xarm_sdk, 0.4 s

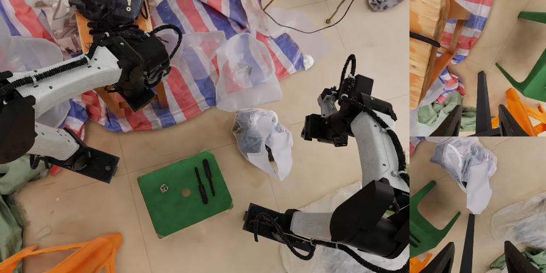R 278 -309 462, -1 0 -100, 18 -98 0, 58. L 206 206 454, -3 2 -100, -51 -86 0, 43. Camera -4 4 1239, 22 -2 -98, 32 -94 9
right.set_servo_cartesian([278.2, -309.1, 462.0, 180.0, 0.7, 10.6])
right.set_gripper_position(526)
left.set_servo_cartesian([205.9, 205.9, 453.6, 180.0, 1.9, -30.4])
left.set_gripper_position(389)

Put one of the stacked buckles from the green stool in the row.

right.set_servo_cartesian([278.1, -309.1, 462.0, 180.0, 0.8, 10.6])
right.set_gripper_position(529)
left.set_servo_cartesian([158.1, 155.9, 434.2, 180.0, 1.1, -53.0])
left.set_gripper_position(396)
